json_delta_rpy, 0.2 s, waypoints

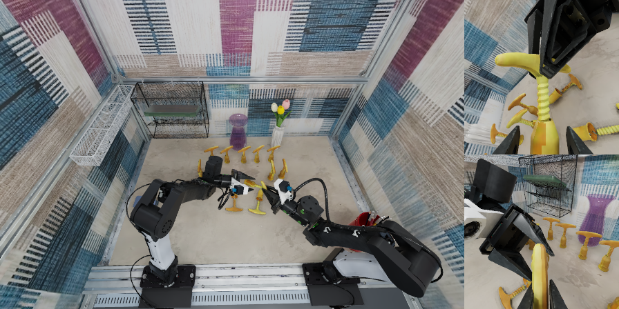R 272 -71 187, 70 71 -5, 71 -70 -1, 12. L 311 -23 160, -1 -98 -22, -68 16 -71, 43. Camera -113 60 883, 63 0 -78, -1 -100 -1

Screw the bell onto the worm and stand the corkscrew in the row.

{"right": {"position": {"x": 0.1, "y": -0.1, "z": 0.3}, "rotation": {"roll": -0.1, "pitch": -0.2, "yaw": 0.0}, "grip": 0.00}, "left": {"position": {"x": 5.9, "y": 1.9, "z": -2.7}, "rotation": {"roll": 1.0, "pitch": -0.5, "yaw": 1.4}, "grip": 0.48}}
